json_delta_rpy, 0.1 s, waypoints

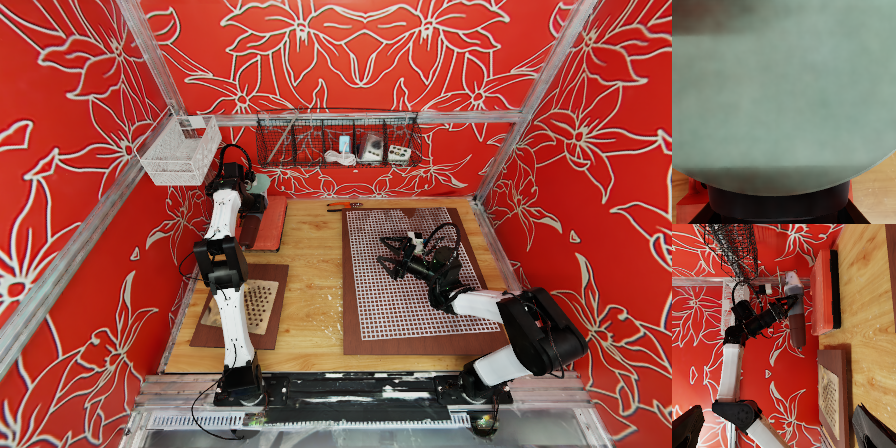R 333 -72 194, 53 85 -3, -3 -1 -100, 92. L 571 369 138, 51 -7 -86, -6 -100 4, 58. Camera -136 63 872, 65 1 -76, 0 -100 -1

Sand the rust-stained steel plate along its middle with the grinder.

{"right": {"position": {"x": 0.7, "y": -0.5, "z": -0.5}, "rotation": {"roll": 0.2, "pitch": -0.2, "yaw": 0.0}}, "left": {"position": {"x": -8.8, "y": 5.5, "z": 10.3}, "rotation": {"roll": 2.0, "pitch": -0.5, "yaw": 0.9}, "grip": 0.18}}
